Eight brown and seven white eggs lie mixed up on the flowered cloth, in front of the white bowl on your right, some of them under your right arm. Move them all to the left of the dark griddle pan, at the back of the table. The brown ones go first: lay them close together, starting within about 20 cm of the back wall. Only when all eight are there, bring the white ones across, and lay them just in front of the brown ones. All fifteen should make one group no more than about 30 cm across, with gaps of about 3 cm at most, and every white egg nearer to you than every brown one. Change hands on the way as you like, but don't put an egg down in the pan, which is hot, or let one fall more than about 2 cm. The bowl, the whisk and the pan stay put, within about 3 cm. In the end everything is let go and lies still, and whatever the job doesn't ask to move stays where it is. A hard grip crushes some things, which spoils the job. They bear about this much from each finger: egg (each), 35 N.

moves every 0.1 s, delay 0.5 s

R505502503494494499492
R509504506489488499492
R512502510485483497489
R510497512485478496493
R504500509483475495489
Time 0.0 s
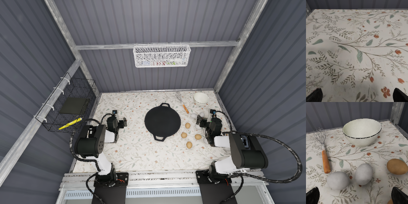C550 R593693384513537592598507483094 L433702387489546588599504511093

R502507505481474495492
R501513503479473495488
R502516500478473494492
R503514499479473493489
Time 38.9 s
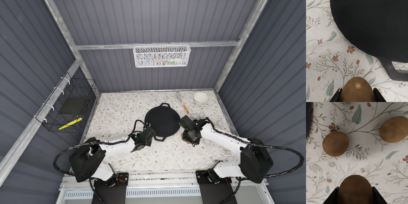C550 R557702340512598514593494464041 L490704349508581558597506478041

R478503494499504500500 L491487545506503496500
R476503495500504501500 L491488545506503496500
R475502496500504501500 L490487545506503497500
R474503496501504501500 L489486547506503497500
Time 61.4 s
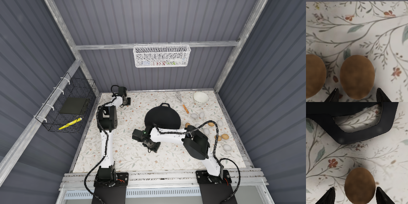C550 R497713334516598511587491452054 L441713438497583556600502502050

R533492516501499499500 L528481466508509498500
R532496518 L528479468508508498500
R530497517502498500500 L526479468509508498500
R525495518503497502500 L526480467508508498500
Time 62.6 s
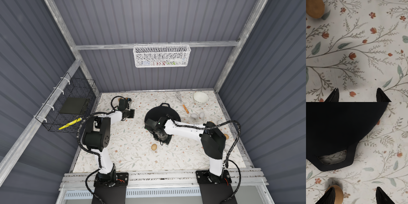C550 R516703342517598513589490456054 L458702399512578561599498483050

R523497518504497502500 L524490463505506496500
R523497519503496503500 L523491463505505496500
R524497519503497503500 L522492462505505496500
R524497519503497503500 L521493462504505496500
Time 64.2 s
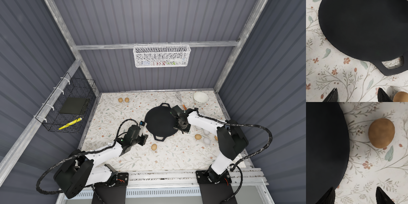C550 R549704363516597519592493462054 L488698348540569560587491452053

R506497510504496505500 L497507481500497501500
R506497510503497505500 L499506480
R507496510503498505500 L499505483501498501500
R504496508503498505500 L496505488501497501500
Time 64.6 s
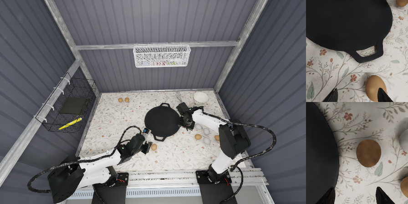C550 R557705368515597520593494463054 L496697336547566558583489445053

R501496507503498505500 L494505491501496501500
R500496507503499505500 L494505491501497501500
R500496507503499504500 L494505491501497501500
R501496507503500504500 L494505492501497502500
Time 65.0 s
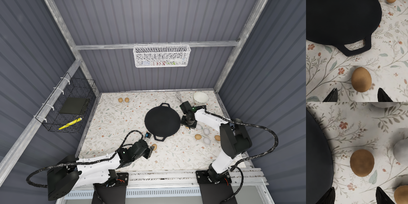C550 R560705370514597521594494465054 L498697330549566557582488444053

R501496507503500504500 L494505492501497502500
R500496507503500504500 L493505494500497502500
R499496506503500505500 L492505497500497502500
R497496506503500505500 L491505500501497502500
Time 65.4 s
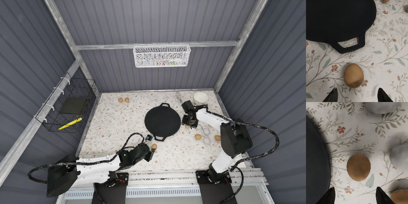C550 R562705372513597521594495467054 L500697326550565557581488443053

R497496506503500505500 L491504500501497502500
R496496505503500504500 L492504500501497502500
R496496505503500504500 L492504500501498502500
R497497504503500504500 L492504499
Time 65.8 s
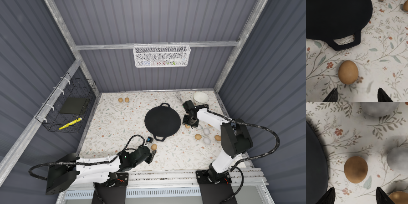C550 R563705372513597521594495467054 L501697323550565557581488443053

R498497503502500503500 L494504499
R499498501 L497502500
hold
hold
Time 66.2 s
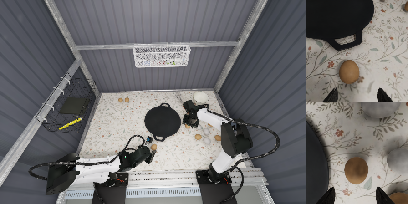C550 R563705373512597522594496467054 L501697323549565558582488444053

hold
hold
hold
hold
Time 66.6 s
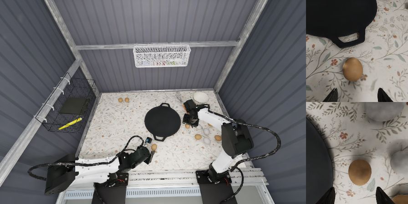C550 R563704374509597524594499467054 L499698323548565559583489445053

R502507500498501499500 L503508505498499503500
R503514501496501498500 L506515511497498506500
R504523502493502497500 L511521517496497510500
R505532504490502496500 L519515523496496509500
R505532505490502497500 L525508525497496506500
R503525508493502497500 L523508524497496505500
R501514509496501498500 L517506518498497503500
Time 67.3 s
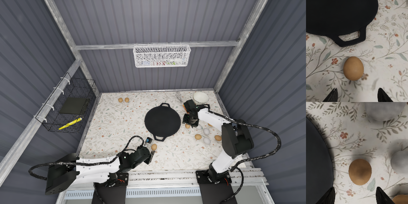C550 R563704374509597524594500467054 L499701323545568558583492445053

R499510509 L512503513499498502500
R499506508 L509498509
R500505506 L508496507
R500503506 L506495506
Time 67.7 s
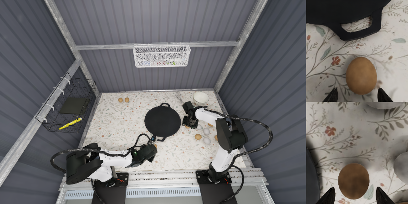C550 R564714373512598514594493466054 L501711328530578555586502450053

R500503505 L506495506
R500503505499501499495 L506495506501500498495
R500503505499501499495 L506495506501500498495
R501503504499501499494 L505496504500500499494
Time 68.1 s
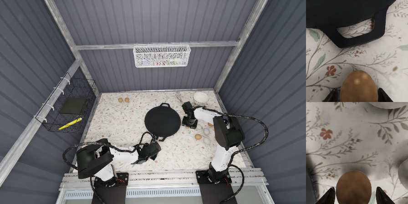C550 R564716373513598512594492466054 L504714331526580554587504451053

R501503501499501499494 L504497503500500499494
R502501499499501499494 L503498501500501499494
R502500499499501499494 L500501499500501500494
R502500499499501499494 L500501498499501500494
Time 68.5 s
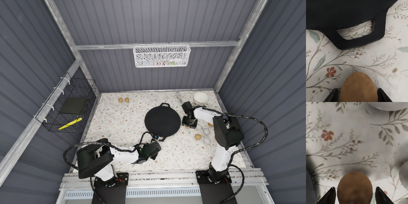C550 R564716374513598512594492466051 L504713332526580554587504452051

R501500499499501500494 L500501498499500500494
R501501498499500500494 L500501498499500500495
R501500499500500500495 L500501498499500500495
R501500499500500500507 L500501498499500500507
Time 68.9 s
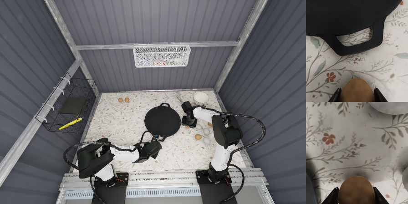C550 R564717375513598512594492466042 L505712333527579555588503452042

R501493499 L499490499
R500485499 L498478500
R500474499 L493469508500499500500
R499465501 L489462519501497499500
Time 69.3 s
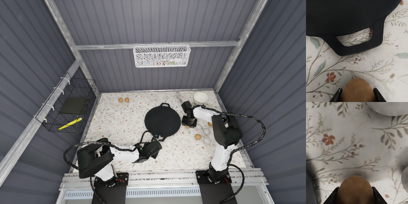C550 R564717375513598511594491466041 L505712333527579555587504452041

R495460497502501501500 L482470529501496499500
R492458492502501501500 L478481532501496501500
R485465484502502502500 L476491533500497502500
R480473479 L478493533501498501500
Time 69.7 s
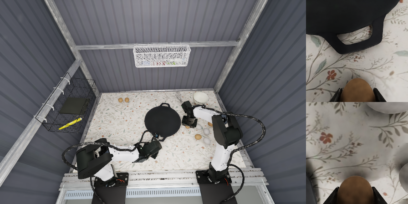C550 R564716375514599509593490466041 L505710333527580553587503451041

R474482474 L482492536502498499500
R473489473501502502500 L483493537502498499500
R474494472501503502500 L485493540503498499500
R476498471501504501500 L487490542504499498500
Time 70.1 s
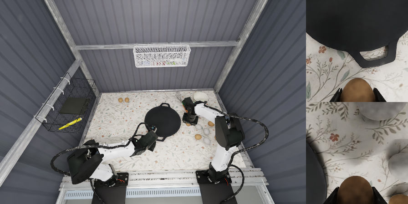C550 R564708375514599510593490464041 L500703341525579556590502457041

R476499471501504501500 L488489544505499498500
R476499473502504502500 L488489544505499497500
R476498474502504502500 L489489545505498497500
R475498475502504502500 L490489546505498498500
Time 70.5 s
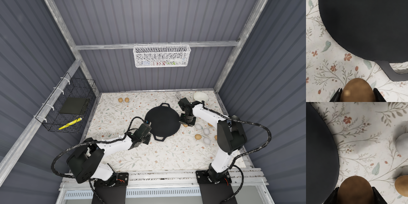C550 R556702369512599511593492464041 L489704353518582555593503464041

R474498477503504502500 L491489547505498498500
R474499477502504502500 L492489548505498498500
R474499478502504502500 L491490548505497498500
R474499479502504502500 L491490549505497498500
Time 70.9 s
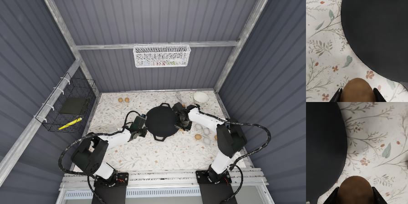C550 R548703361512599510592492462041 L482704365515582556595503469041

R473500480502504502500 L491491548505496499500
R471501482502504502500 L490491548504496499500
R470501484502504501500 L489491547504496499500
R468501486502504501500 L488492545503496499500
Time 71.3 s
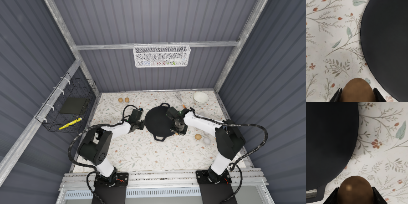C550 R540703355512599510592493461041 L478703379513581557597502474041

R468500487502504502500 L487494543502496500500
R469500486502504502500 L487496542501496500500
R470501485502503501500 L487496542501496500500
R469501485501503501500 L486496542501495500500
